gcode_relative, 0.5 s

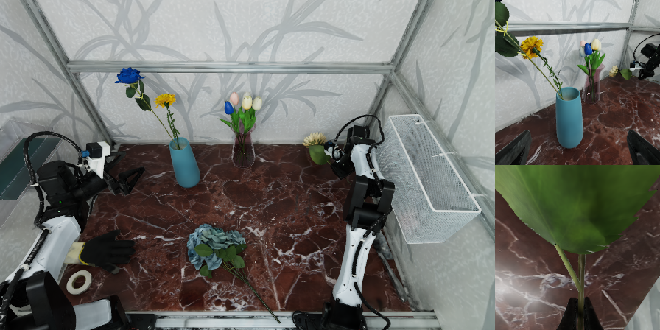R 534 -437 52, 30 -4 -95, 49 -85 19, 3. L 378 282 299, 76 -64 -10, -65 -76 2, 95. Camera -115 -63 885, 64 0 -77, 0 -100 0

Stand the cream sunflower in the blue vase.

T1 G91 G1 X-1.3 Y9.3 Z14.8 A0.6 B-1.4 C0.2 S0.0
T2 G91 G1 X0.0 Y0.0 Z0.0 A0.0 B0.0 C0.0 S94.8
